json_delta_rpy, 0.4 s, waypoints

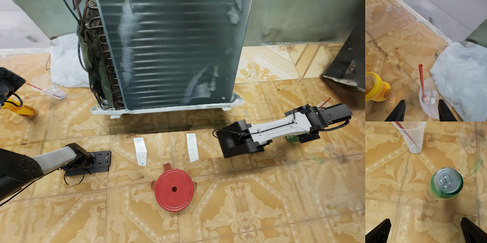R 28 -583 150, 10 -64 -76, -99 -15 0, 95. L 313 591 209, 66 46 -60, 67 -72 18, 43. Camera -82 7 696, 32 -11 -94, -12 -99 7

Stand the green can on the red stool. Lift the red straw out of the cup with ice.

{"right": {"position": {"x": -28.2, "y": -13.7, "z": -8.6}, "rotation": {"roll": -4.4, "pitch": -0.6, "yaw": -9.0}}, "left": {"rotation": {"roll": 0.1, "pitch": 0.0, "yaw": 0.0}, "grip": 0.44}}
